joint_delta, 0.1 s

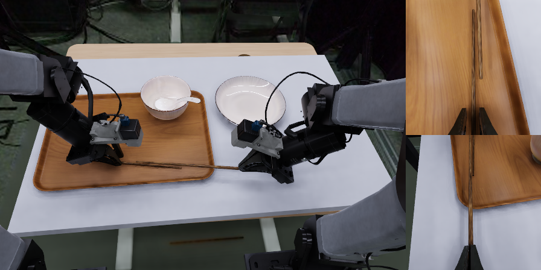R joints -11 82 34 -44 -46 -95, 202 -148 40, 11 71 -70, 99 -14 1, 4. L joints -6 97 51 -46 30 94, 249 118 23, -8 -50 -86, -99 17 -1, 17. Camera -84 -6 550, 59 -10 -80, -10 -99 5

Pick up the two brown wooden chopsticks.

R576487469597503623496 L500500500500500500523
